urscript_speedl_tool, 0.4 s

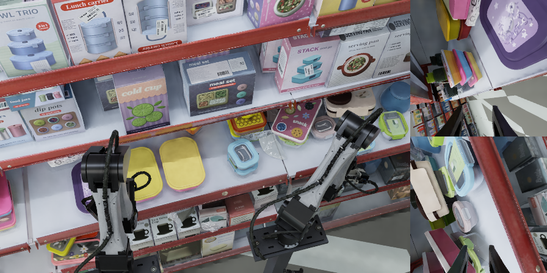R 421 1479 815, 23 59 77, -22 80 -55, 26. L -344 1395 615, -74 54 41, 46 84 -28, 35. Camera 1562, 0 85 52, 100 0 0

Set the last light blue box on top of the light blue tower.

speedl(in_tool([0.018, -0.010, 0.053, 0.01, 0.44, 0.28]), a=5) # right
rq_move(188) # right
speedl(in_tool([0.000, 0.000, 0.000, 0.00, 0.00, 0.00]), a=5) # left
rq_move(157) # left
